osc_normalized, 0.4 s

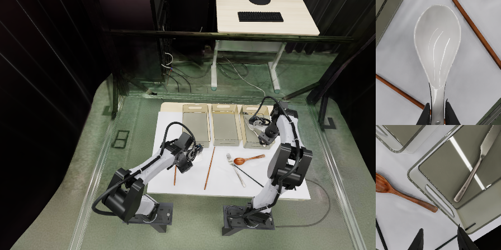R 352 -318 120, 12 2 -99, 74 -66 7, 39. L 220 73 77, 17 -24 -96, -81 -59 1, 16. Camera -154 48 981, 56 2 -83, 4 -100 0

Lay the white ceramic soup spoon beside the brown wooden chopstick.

[-0.113, 0.076, -0.049, -0.049, 0.054, 0.438, 0.14, 0.008, 0.215, 0.010, 0.003, -0.010, 0.440, 1.00]
